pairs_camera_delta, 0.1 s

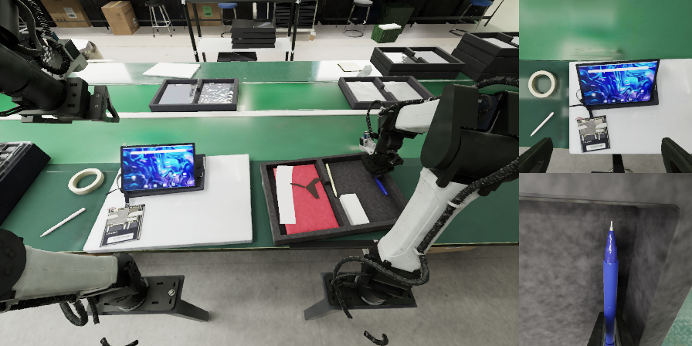R 397 7 705, 20 58 79, 96 -27 -5, 8. L -354 -115 429, -3 16 99, 100 -3 3, 94. Camera 588, 0 -62 -78

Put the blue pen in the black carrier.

R: position x=-1 y=-3 z=-3 grip=+15 | L: position x=-17 y=+6 z=+17 rotation rx=-2.4 ry=+0.0 rz=+0.0 grip=-7
